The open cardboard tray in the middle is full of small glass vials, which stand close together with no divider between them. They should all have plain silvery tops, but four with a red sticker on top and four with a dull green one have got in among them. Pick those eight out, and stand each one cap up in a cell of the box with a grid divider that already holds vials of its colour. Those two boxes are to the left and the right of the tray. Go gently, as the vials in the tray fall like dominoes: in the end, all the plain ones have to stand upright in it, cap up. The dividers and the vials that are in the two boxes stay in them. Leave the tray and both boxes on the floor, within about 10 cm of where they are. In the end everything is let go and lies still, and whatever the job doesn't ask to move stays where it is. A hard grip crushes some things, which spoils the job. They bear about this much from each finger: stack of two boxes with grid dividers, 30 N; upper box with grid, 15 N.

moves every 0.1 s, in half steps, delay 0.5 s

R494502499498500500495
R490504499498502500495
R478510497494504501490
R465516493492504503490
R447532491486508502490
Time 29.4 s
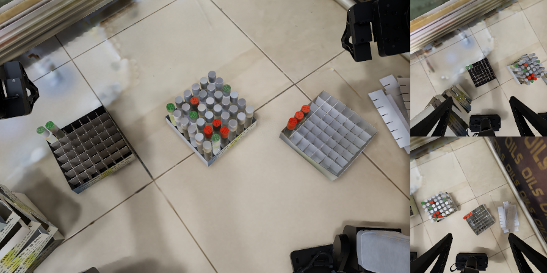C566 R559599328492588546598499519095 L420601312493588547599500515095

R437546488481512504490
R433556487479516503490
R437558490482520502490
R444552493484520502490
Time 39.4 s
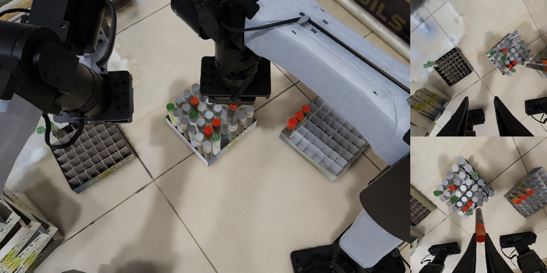C566 R510628318499600504600501497015 L459620316501596529600499498040

R567490499518482498500 L542540502492498501500
R561496500516482498500 L546544502490498501500
R561506500516482498500 L552548501488498500500
R567510499514482498500 L560554502486500502500
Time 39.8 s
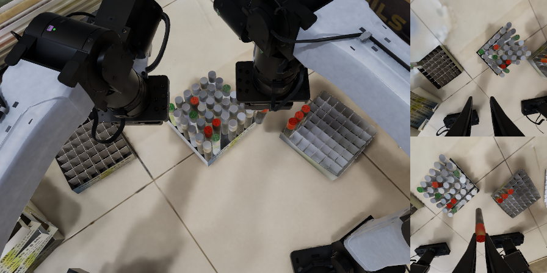C566 R525627315501600508600499501015 L470628317502597523600499496030

R567518499516482498500 L566556503486502500500
R558524502516480498500 L568550507488502498500
R538520503514484500500 L549528509494500497500
R521526507512486502500 L545522508494498497500
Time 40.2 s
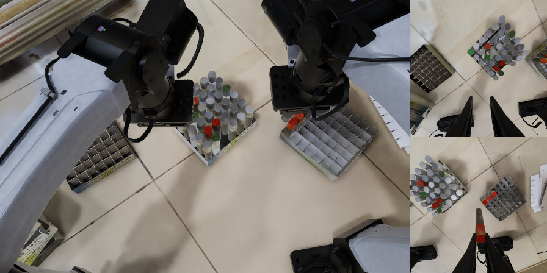C566 R537628315502599514600497507015 L478634318502598519600499495030

R511532510512486504500 L539520507494498497500
R505526507510490503500 L529514506
R501524506509492505500 L522518501494498501500
R493520509511494506500 L512516500494498503500
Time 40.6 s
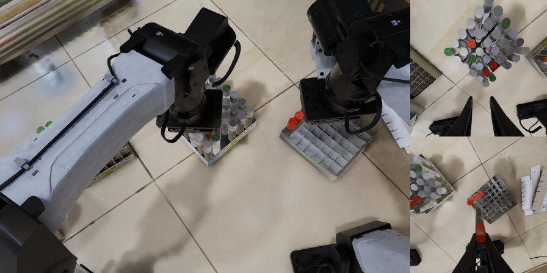C566 R548633313504599516599495510015 L489645319502599512600499491030

R493524505509496505500 L512516500494498503500
R493514505507496505500 L508510499496498501500
R491508507509496507500 L504508499496498501500
R493506505509496507500 L502508498496498503500
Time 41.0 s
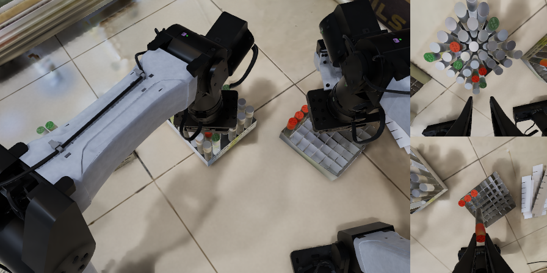C566 R551639314504598517599493514015 L493648319503599510600498490030

R494512501507498505500 L501510496494498503500
R494512501505498505500 L501512496493498505500
R494506501507498505500 L501510496494498503500
R492506503507498507500 L501508496494498503500
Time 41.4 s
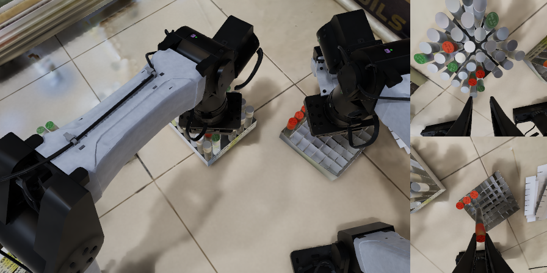C566 R551643314504598518599493515015 L495650320502600509600499490030

R492508501505498507500 L501508496494498503500
R492504501505498507500 L500508498496498503500
R494500501505498505500 L500504498496498503500
R494498499505498505500
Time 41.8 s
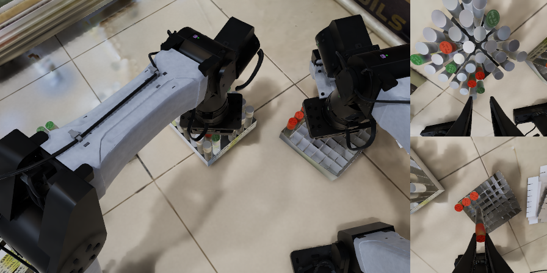C566 R551646314504598518599493515015 L495652320501600507600499490030

R494498499505498505500
R492498497505498507500
R492498497505498507500 L499502496
R494496499503498504500 L499502496
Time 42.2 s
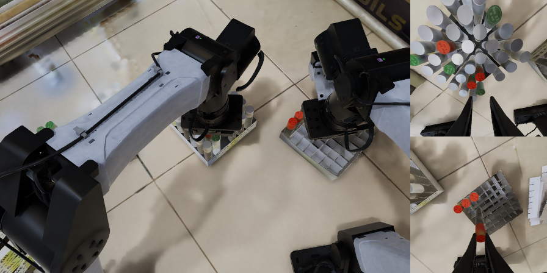C566 R551647315504598519599493515015 L495653320501600506600500490030

R496494501 L497502494
R498498502 L497500494
L497500496
hold
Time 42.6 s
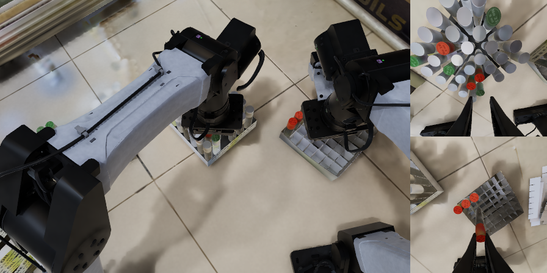C566 R551648315503598519599494515015 L495653320501600507600500491030

hold
hold
hold
R502504500 L500500498
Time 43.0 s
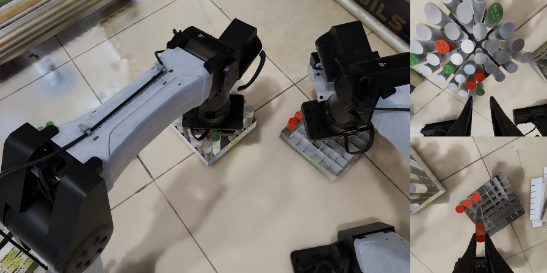C566 R550647315502598520599495516015 L495653319500600505600501491030

R502510500 L501502496
R502514500 L501504496500500502500
R500514498 L501506496
R501512496 L498508498498500502500
R499510494 L496510499
R497508490 L496514499496500503500
R496506487500498500500 L496516499
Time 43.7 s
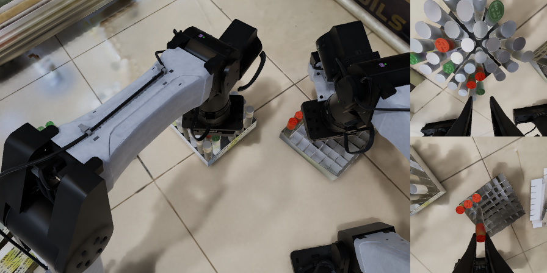C566 R550648315502598520599495516015 L495653319500600505600501491030

R496506487 L496516497
R496508487 L498512500
R495512491 L496512499497500504500
R495514493 L496514499
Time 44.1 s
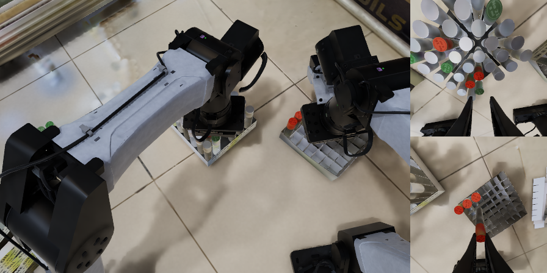C566 R550649314502598520599495516015 L495653319500600504600501491030

R498518500 L496514499
R499520504496502499500 L496514499497500504500
R501520508490502501500 L496514499
R501522510486502500500 L496516499496500503500
